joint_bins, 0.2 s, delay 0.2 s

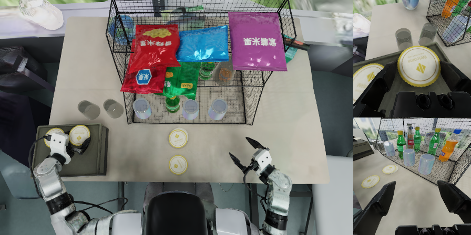R joints 24 -40 -38 -26 38 23 58, 215 -230 116, 73 59 -34, 62 -78 -1, 82. L joints 5 67 34 11 -36 34 -52, 274 367 109, 78 -23 -58, -29 -96 0, 79. Camera 136 -3 843, 26 0 -96, -3 -100 -1

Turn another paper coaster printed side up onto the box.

128 128 128 128 128 128 128 255 128 128 128 128 128 128 129 208
